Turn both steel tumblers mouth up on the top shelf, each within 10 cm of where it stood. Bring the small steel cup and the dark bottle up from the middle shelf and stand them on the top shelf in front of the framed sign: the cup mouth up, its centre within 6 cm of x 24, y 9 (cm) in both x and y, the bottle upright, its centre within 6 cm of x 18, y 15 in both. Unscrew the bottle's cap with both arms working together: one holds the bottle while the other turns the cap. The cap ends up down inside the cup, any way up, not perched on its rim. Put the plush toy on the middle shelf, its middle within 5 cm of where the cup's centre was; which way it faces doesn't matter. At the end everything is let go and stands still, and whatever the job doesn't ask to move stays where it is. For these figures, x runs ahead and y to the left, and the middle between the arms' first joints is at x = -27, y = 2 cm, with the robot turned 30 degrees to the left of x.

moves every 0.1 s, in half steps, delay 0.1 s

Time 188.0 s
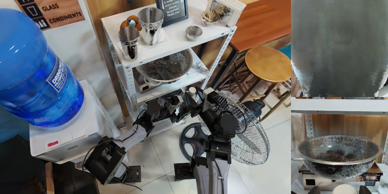C561 R543645338454489588589499546048 L546681338594504533533497406061

R515494456484500512500 L492508515509504497490
R507492459478502523500 L488528526510502500490
R512500465471508532500 L482550536508498503490
R517508470463516541500 L485556530507498507490
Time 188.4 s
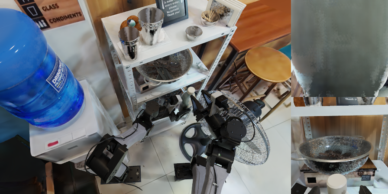C561 R547642332458490590590504543048 L545681340595501532532501405061

R513512470461518544500 L487554518507498507490
R513518470460520546500 L491548507509500507490
R519524473460524548500 L491550503509500509490
R522532475458528548500 L492554501506500511490
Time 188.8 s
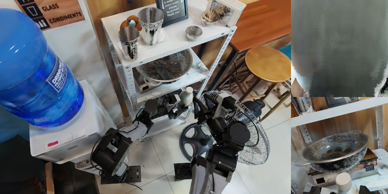C561 R548640328463495593590523537048 L544684344594500533533506406061

R522536473458528546500 L492558499504500511490
R523538471459528544500 L492560497504498511490
R519540471461526544500 L493562495504498511490
R519542471461526542500 L493560495506498511490
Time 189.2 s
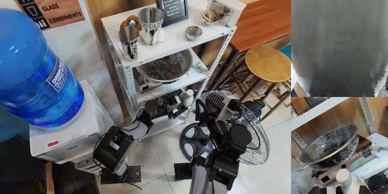C561 R550641324475505597585549519048 L544687344594500533533515407061

R521544473461526542500 L495556495506498511490
R520544477461526542500 L495556495506498511490
R521546483459526542500 L495556493506496511490
R524550492457526542500 L495560495506496513490
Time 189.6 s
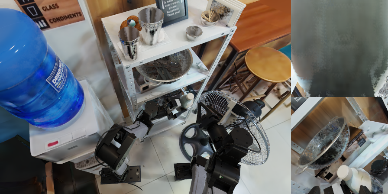C561 R552644320483515597575566503048 L544689344594500533533522408061

R523552498457524542500 L495562495506496513490
R522552500457524542500 L495562495508496513490
R520550499457524540500 L495564495506496513490
R518546499458524538500 L492566497506496513490
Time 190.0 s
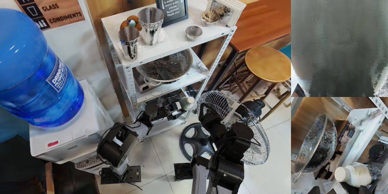C561 R555648321488529595560578483048 L544693344594501533532530410061

R516546499460524538500 L492564497506494511490
R515546496460526538500 L490564496506494511490
R513548494460528538500 L490564498506494511490
R507544491458528536500 L490562498504494511490
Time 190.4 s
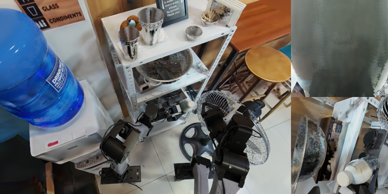C561 R557653322490544590542583464048 L544697344594501534531538413061

R508544489458528536500 L488560498504494511490
R506544487458530534500 L486560498504494513490
R506546485458530534500 L486560498502494512490
R499544482458530534500 L486562500502492512490
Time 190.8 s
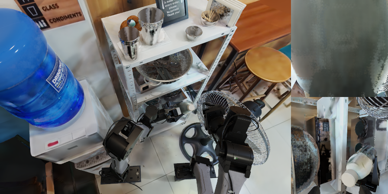C561 R557657323490557582523581446048 L544700345594501534530545416061

R497540481458530534500 L484562499500492512490
R493540481456528534500 L484562499500492512490
R493540481456530534500 L484558499498492510490
R489540478456528534500 L486556498498494510490
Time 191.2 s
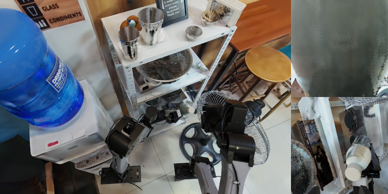C561 R556660323488568572502573432048 L544704345594502535529550418061

R485538477456528534500 L486558496496494512490
R485536477456528534500 L486550496494494509490
R483534479456526534500 L485546496491494509490
R480534485461524530500 L485544496489494508490
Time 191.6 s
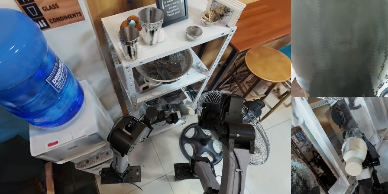C561 R554664324485577562481559422048 L544705345594502535528554421061

R478534488465520529500 L485546496489494508490
R478534486472514522500 L487546494487494508490
R482532483477508517500 L487546494487494508490
R483532481480502511500 L488538496489496506490
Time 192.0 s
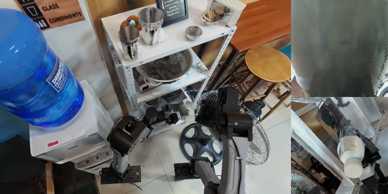C561 R553667326482582554467547418048 L544707345593504536528553420061

R482536483480500509500 L492526501491496503490
R482540483481500507500 L496512501
R484540487481500507500 L500504498
R488534488483500505500
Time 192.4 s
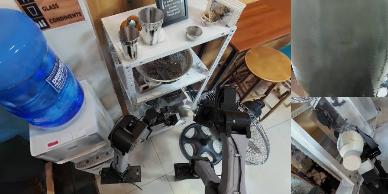C561 R551670326480584551464542417048 L543711344593507537528551419061

R491528491485498504500
R492524489488498502500
R492522487489498502500
R492522487489498502500
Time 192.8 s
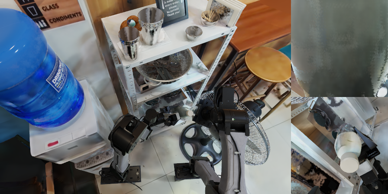C561 R551671326479584550463540416048 L542711344592507537529551419061

R494520485489498502500
R494516487491498503500
R496510487494498501500
R496508489494498501500
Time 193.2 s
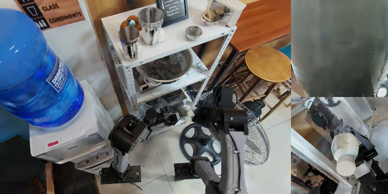C561 R551673326478585548463538415048 L542711344592507537529550418061

R498504489
R500504490
R499502492
R501502496
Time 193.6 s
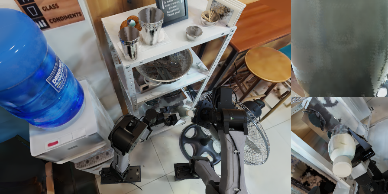C561 R550673325478586546463536414048 L542711344592507537529550419061

hold
hold
hold
R497512516504502501500
R496522528504504501500
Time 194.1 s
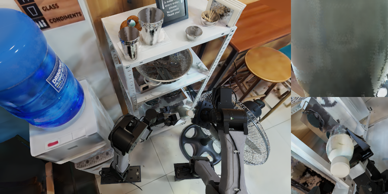C561 R550674324477587545463535414048 L542711344592507537529550419061

R495522534508504501500
R494516536510506500500
R497512534510506500500
R497512530508506499500
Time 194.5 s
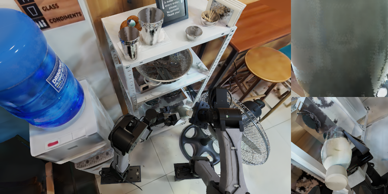C561 R548679326476587542463532413048 L542711344592507537529550419061

R500506526511506498500
R500506522509506497500
R501508520507506497500
R503508517507506497500
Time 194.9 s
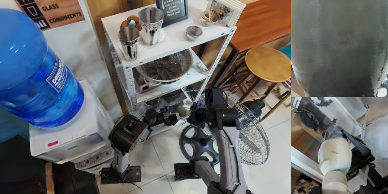C561 R547682327475587542462531413048 L542711344592507537529550419061

R503510517505506497500
R506506515507506497500
R506498515507504495500
R508496515509504495500
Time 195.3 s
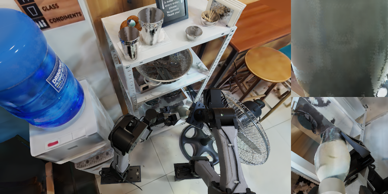C561 R546684327475588541461529413048 L542711344592507537529550419061

R508494515509504495500
R508494515509504495500
R508494513507504495460
R506496511507502495460
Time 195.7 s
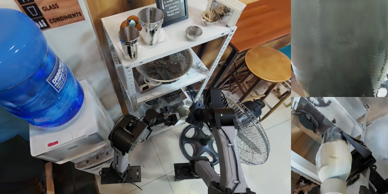C561 R546684328476587542460531414039 L542711344593507537529550418061

R503498505502502498472
R502498502502500498471
R502498502502500498471
R502498502512460478490
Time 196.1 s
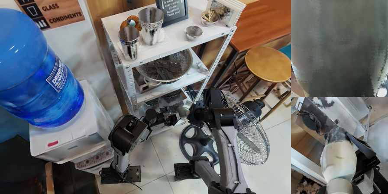C561 R547684329477587544460532414030 L542711344593507537529550418061

R502500502523420457490
R502500502532384438490
R502500500536366429490
R502500500539356423490
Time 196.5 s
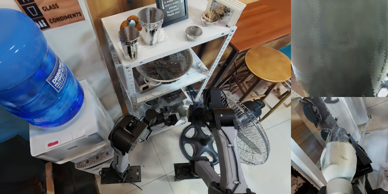C561 R547684329477587544486542410030 L542711344592507538529551419061

R502500500539352421490
R500500500539350421490
R500500500539350421490
R500500500539350421490
